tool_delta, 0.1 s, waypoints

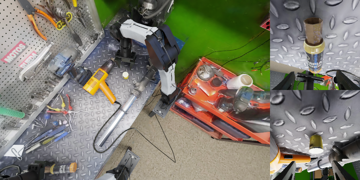R -56 724 347, -8 89 -44, 98 -2 -20, 64. L -393 720 -190, 33 94 3, -6 -1 100, 73. Camera 804, 0 96 28, 100 0 0

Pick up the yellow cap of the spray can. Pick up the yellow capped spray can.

R500502522500499500495 L519500525500500500499
